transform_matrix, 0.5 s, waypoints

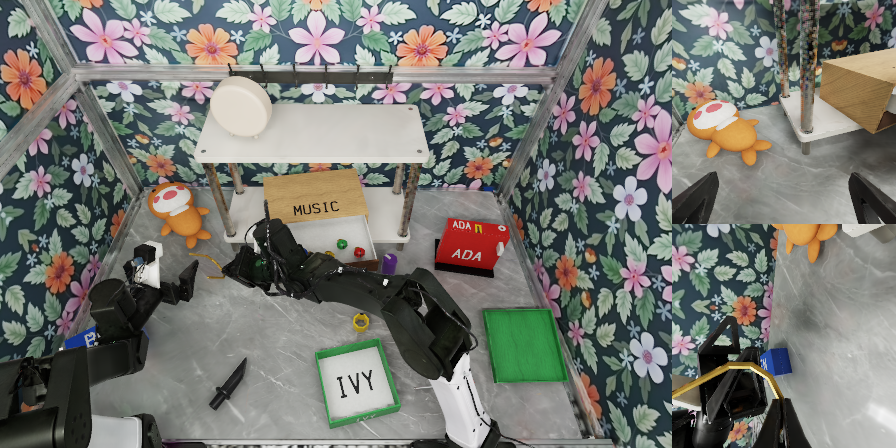R 343 187 165, 26 85 -45, 11 -49 -86, 4. L 369 311 165, 96 -25 -13, -26 -96 -7, 95. Camera -130 -44 883, 64 -1 -76, 0 -100 1
right matrix: 0.959 0.108 0.261 0.343 -0.176 -0.493 0.852 0.187 0.221 -0.863 -0.454 0.165; gripper: 0.004
left matrix: 0.112 -0.259 0.959 0.369 -0.100 -0.963 -0.248 0.311 0.989 -0.069 -0.134 0.165; gripper: 0.095

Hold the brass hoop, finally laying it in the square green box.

right matrix: 0.934 -0.278 0.226 0.273 -0.285 -0.197 0.938 0.062 -0.217 -0.940 -0.263 0.204; gripper: 0.000
left matrix: 0.037 -0.679 0.734 0.303 -0.099 -0.733 -0.673 0.186 0.994 -0.047 -0.094 0.190
